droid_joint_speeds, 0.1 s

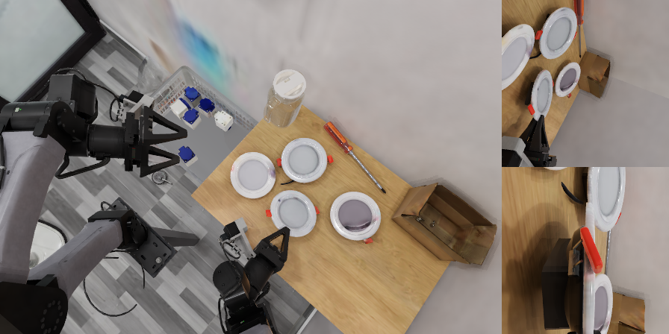R joints 64 92 13 47 57 -61, 242 -44 53, 95 5 -31, 31 -1 95, 9. L joints 43 61 50 -75 68 -16, 217 224 215, 65 -66 -38, 42 -10 90, 86. Camera 174 -1 715, 20 17 -96, 65 -76 0

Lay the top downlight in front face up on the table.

[-0.01, 0.10, -0.02, 0.18, -0.01, -0.08, 0.56, 0.04, 0.01, 0.01, -0.08, 0.02, 0.10, 0.06]
